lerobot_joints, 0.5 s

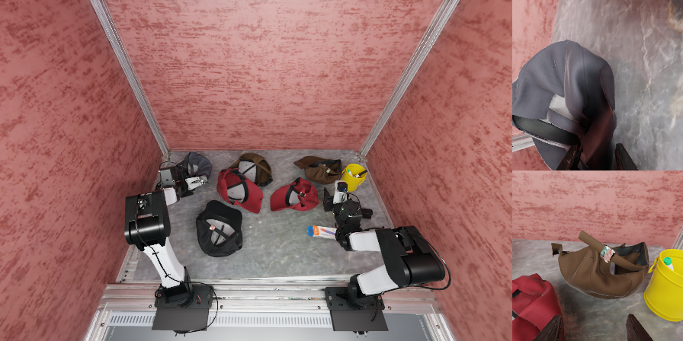R joints 6 87 18 60 5 -2, 388 -275 145, 99 2 -17, 3 -100 8, 46. L joints 15 109 58 8 21 82, 476 364 74, 75 -18 -64, -66 -30 -69, 27. Camera -117 60 890, 63 -1 -77, 1 -100 1
{"right_j1.pos": 6.5, "right_j2.pos": 87.5, "right_j3.pos": 17.7, "right_j4.pos": 60.1, "right_j5.pos": 5.2, "right_j6.pos": -1.7, "right_grip.pos": 51, "left_j1.pos": 15.5, "left_j2.pos": 108.6, "left_j3.pos": 58.3, "left_j4.pos": 7.7, "left_j5.pos": 20.9, "left_j6.pos": 81.7, "left_grip.pos": 30}

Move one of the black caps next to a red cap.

{"right_j1.pos": 7.0, "right_j2.pos": 86.8, "right_j3.pos": 18.9, "right_j4.pos": 59.6, "right_j5.pos": 5.7, "right_j6.pos": -2.2, "right_grip.pos": 51, "left_j1.pos": 15.2, "left_j2.pos": 108.4, "left_j3.pos": 59.3, "left_j4.pos": 6.6, "left_j5.pos": 20.2, "left_j6.pos": 80.3, "left_grip.pos": 0}
